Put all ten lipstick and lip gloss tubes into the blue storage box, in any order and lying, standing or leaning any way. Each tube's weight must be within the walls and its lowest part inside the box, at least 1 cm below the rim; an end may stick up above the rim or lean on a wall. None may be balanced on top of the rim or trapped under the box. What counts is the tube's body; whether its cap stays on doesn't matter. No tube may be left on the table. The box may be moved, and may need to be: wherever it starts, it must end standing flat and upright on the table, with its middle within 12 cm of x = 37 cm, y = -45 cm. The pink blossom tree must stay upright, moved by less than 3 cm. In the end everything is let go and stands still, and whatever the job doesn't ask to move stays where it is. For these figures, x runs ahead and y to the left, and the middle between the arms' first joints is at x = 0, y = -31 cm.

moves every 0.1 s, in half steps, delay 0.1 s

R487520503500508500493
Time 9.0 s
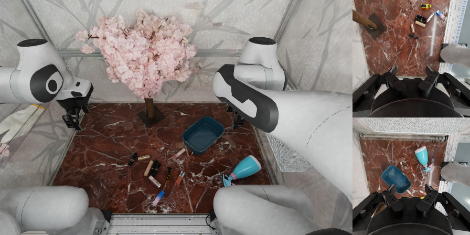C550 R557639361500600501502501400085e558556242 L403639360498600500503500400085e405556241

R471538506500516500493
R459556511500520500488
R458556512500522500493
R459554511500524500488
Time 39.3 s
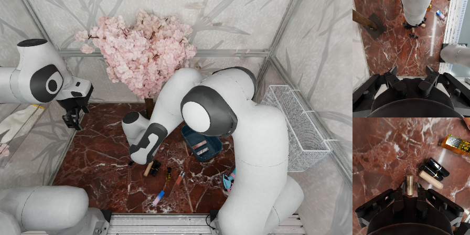C550 R454714357500600500525500403033e526568320 L403639360498600500503500400085e405556241

R497510505500498500467
R500506503501498502467
R498502501501500502470
R498502501501500502480
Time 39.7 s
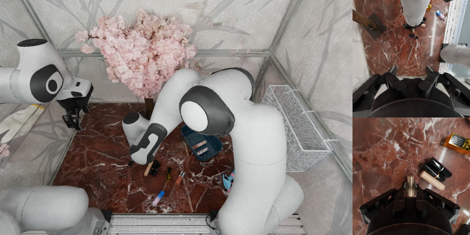C550 R454715357500600500526500403019e525569321 L403639360498600500503500400085e405556241

R500502500500500500481
R500502500500500500481
R506464500500498500481
R511428501
R535424504500498500490
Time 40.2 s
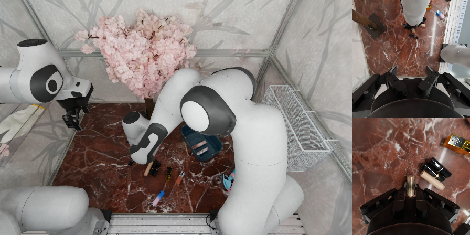C550 R454711357500600500527500404019e527567320 L403639360498600500503500400085e405556241

R555452506499496498490
R566490507497494500490
R564490511498494501490
R562482508501494502490
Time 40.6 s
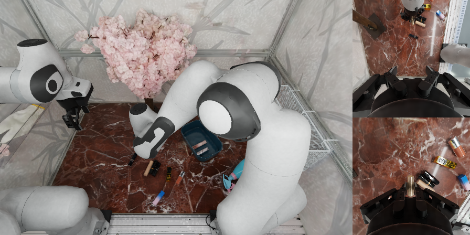C550 R467703360500600500530500405019e535559312 L403639360498600500503500400085e405556241

R562482505
R563486506500496500490
R564486511498494501490
R563484509498494501490
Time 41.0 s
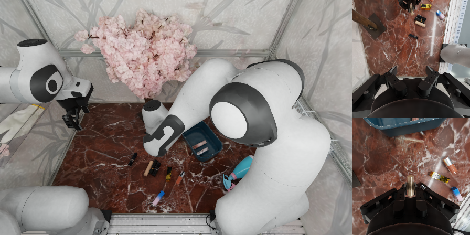C550 R479700361501600500533500406019e540556307 L403639360498600500503500400085e405556241

R562484508501494502490
R563484506
R563486506500496500490
R566486509498494501490
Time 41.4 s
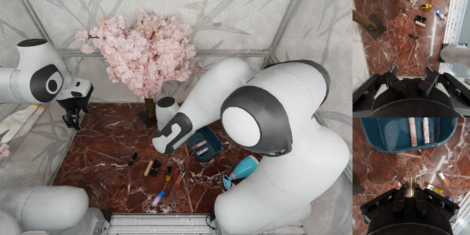C550 R492697363500600501536500407019e544553301 L403639360498600500503500400085e405556241

R563484512498494501490
R563486509500494500490
R565488508
R565492508500496500490
